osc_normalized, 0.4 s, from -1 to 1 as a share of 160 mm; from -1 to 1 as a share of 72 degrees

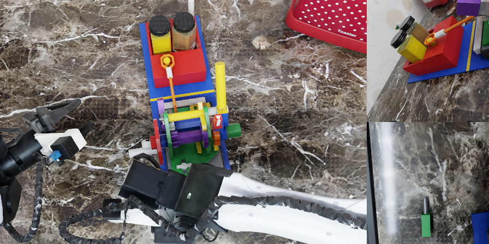R 110 38 80, 0 26 -97, 100 -1 0, 21. L 299 198 111, 65 -73 -20, -62 -37 -69, 50. Camera 1 -2 853, 36 1 -93, 0 -100 -1

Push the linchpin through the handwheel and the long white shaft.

[0.008, 0.048, -0.062, 0.020, -0.020, 0.001, 0.57, 0.000, -0.002, 0.001, 0.001, -0.001, -0.001, -0.08]
